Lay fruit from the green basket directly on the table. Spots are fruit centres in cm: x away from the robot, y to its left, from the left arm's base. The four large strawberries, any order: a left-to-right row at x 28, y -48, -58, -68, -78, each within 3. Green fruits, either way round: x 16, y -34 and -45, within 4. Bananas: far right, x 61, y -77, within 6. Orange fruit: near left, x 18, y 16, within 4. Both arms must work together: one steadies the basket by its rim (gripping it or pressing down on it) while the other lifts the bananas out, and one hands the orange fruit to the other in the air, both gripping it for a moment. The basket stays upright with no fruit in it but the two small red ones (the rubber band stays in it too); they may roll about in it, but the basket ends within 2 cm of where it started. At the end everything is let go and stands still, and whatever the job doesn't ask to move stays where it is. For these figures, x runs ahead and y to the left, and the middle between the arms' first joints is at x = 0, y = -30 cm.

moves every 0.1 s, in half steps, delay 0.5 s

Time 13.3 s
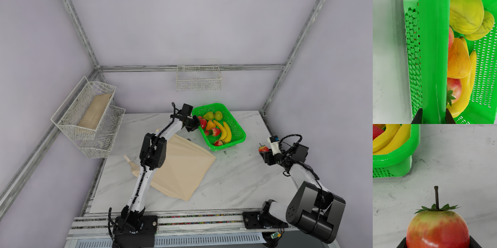C549 R618691365481560578597500524050 L526695417558570541568431523018

R562518493523518493500
R549506500522514489500
R538502506520510490500
R529500510518506488500
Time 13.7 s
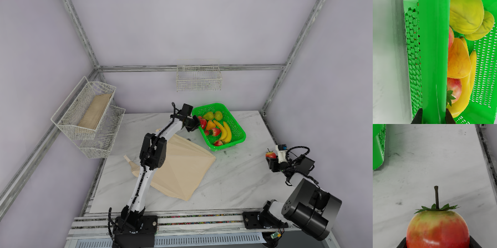C549 R628698359493554584600499509050 L526695417558570541568431523018

R524502509514506491500
R522502508512506491500
R520498508511504492500
R518492507511504492500
